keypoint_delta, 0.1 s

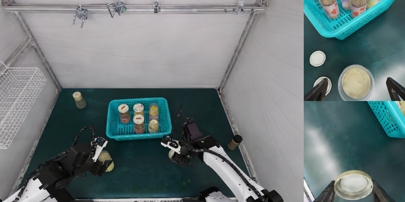R 114 774 329, -40 89 21, 45 -1 89, 55. L -216 754 311, 36 72 59, 84 3 -54, 88. Camera 895, 1 76 65, 100 -1 0

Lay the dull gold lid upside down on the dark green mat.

R504540503540516492531518470 L500504501504501496495506497
